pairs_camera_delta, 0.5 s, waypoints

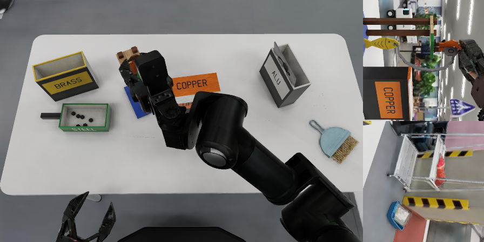R -117 -154 673, -42 -66 62, 90 -41 17, 34. L -216 202 718, 40 -88 25, 92 37 -14, 67. Camera 848, 1 -37 -93

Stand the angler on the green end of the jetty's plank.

R: position x=+0 y=+0 z=+1 rotation rx=+0.1 ry=-0.3 rz=+0.2 grip=+39 | L: position x=+0 y=+0 z=+0 rotation rx=+0.0 ry=+0.0 rz=+0.0 grip=+1
